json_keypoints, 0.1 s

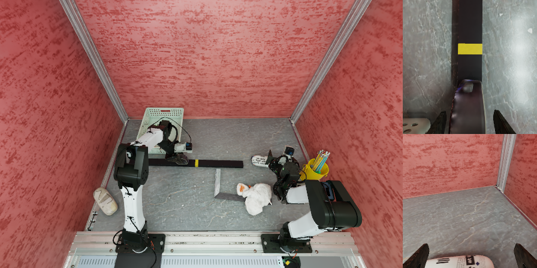R 377 -346 132, 96 -21 -18, -22 -98 -3, 94. L 396 163 65, -1 -47 -88, -100 5 -1, 52. Camera -118 47 899, 63 0 -78, 0 -100 0
{"right": {"points": [261.5, -321.1, 153.2, 389.3, -290.4, 133.7, 364.4, -402.0, 130.1]}, "left": {"points": [398.1, 218.6, 171.2, 360.4, 164.6, 64.7, 432.4, 160.8, 65.5]}}

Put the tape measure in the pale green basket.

{"left": {"points": [396.9, 218.2, 166.0, 359.8, 163.1, 59.9, 431.4, 160.4, 60.4]}}
